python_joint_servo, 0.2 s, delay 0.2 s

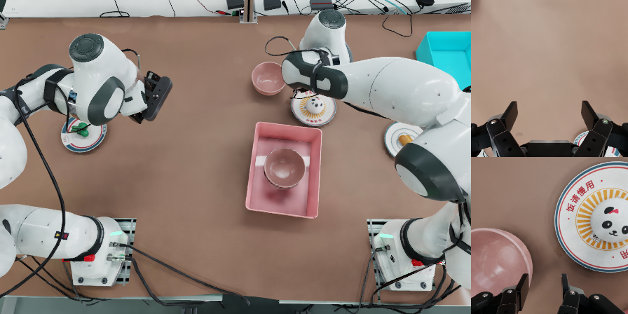R joints 69 30 -39 -111 31 140 64, 545 -161 126, 10 10 -99, -78 -61 -14, 40. L joints -8 -24 -21 -149 -12 137 96, 393 302 253, 17 -8 -98, -87 45 -19, 88. Camera -44 25 1046, 32 2 -95, 1 -100 -2
right.servo_j([1.207, 0.515, -0.682, -1.932, 0.538, 2.438, 1.119])
right.gripper.move(0.040)
left.servo_j([-0.132, -0.418, -0.372, -2.608, -0.201, 2.400, 1.675])
left.gripper.move(0.088)

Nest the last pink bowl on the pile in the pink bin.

right.servo_j([1.202, 0.584, -0.657, -1.865, 0.568, 2.455, 1.133])
